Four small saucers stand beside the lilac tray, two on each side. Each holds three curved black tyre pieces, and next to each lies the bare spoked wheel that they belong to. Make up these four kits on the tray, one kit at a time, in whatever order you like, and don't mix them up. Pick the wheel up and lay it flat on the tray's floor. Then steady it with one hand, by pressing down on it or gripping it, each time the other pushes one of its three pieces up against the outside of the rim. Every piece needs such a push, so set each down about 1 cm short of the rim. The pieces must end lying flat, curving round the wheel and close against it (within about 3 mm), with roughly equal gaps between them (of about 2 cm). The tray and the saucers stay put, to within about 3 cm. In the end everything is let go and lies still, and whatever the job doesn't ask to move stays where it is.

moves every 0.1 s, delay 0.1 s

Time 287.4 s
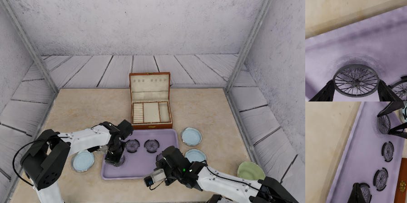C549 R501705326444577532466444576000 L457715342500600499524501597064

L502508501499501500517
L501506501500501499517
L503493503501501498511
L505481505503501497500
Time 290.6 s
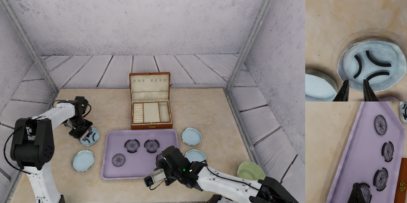C549 R501705326444577532466444576000 L412712368499600496544504590022

L498504509503504499500
L498507507502504499500
L497506505501503499500
L497504503
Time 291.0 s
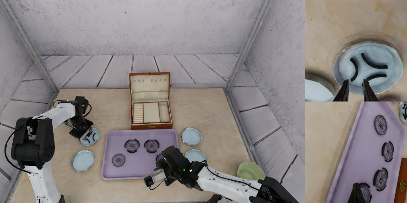C549 R501705326444577532466444576000 L412713370499600497546503589022

L497502502
L498502502
L498502502
L498501502
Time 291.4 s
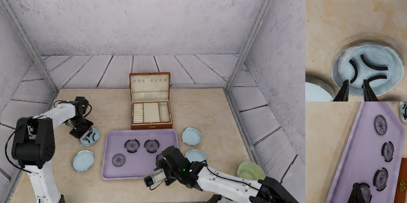C549 R501705326444577532466444576000 L412713370499600498547502588022

L498501501
hold
hold
hold
